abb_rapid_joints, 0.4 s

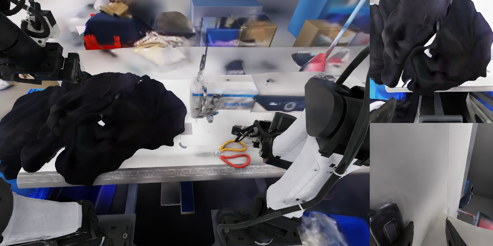R joints -22 100 16 50 -8 -95, 340 -331 25, 83 -17 -53, 52 -11 85, 38. L joints 11 78 98 -84 5 12, 278 262 310, 45 1 -89, -1 -100 -1, 92. Camera -80 -9 565, 64 -5 -76, -5 -100 2
T_ROB_R: MoveAbsJ [-22.1,99.6,16.5,50.3,-8.4,-95.3], vmax, fine, tool0;
T_ROB_R: g_MoveTo 38.4;
T_ROB_L: MoveAbsJ [11.4,77.8,97.6,-83.9,5.3,11.6], vmax, fine, tool0;
T_ROB_L: g_MoveTo 91.8;

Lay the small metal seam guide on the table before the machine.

T_ROB_R: MoveAbsJ [-27.2,92.0,9.9,45.2,-10.7,-97.9], vmax, fine, tool0;
T_ROB_R: g_MoveTo 38.7;
